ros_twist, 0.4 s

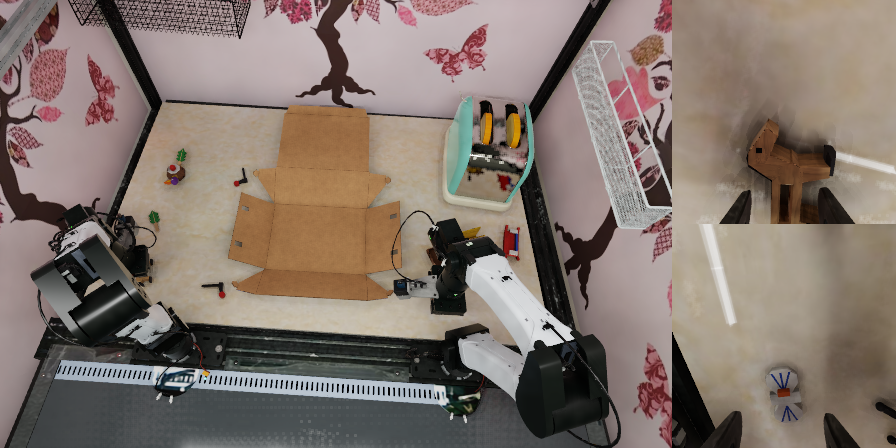R 123 -267 52, -1 0 -100, 100 0 -1, 49. L 168 447 20, 16 3 -99, 23 -97 1, 41. Camera -184 -35 915, 50 1 -87, 6 -100 2

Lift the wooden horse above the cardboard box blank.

right_twist: {linear: {x: 0.000, y: 0.000, z: 0.000}, angular: {x: 0.00, y: 0.00, z: 0.00}}
right_gripper: {position: 0.048}
left_twist: {linear: {x: 0.002, y: -0.001, z: -0.003}, angular: {x: 0.00, y: 0.00, z: 0.00}}
left_gripper: {position: 0.040}
